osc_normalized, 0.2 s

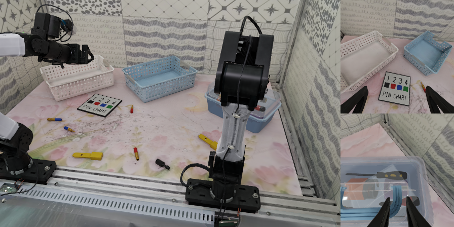R 355 -407 145, 56 -39 -73, -56 -83 1, 27. L 359 236 229, 84 -14 -53, -8 -99 14, 94. Camera -486 -237 638, 80 13 -59, 16 -99 0

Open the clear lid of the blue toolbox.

[-0.001, 0.000, -0.047, 0.001, 0.005, 0.000, 0.40, 0.000, 0.000, 0.000, 0.000, 0.000, 0.000, -1.00]
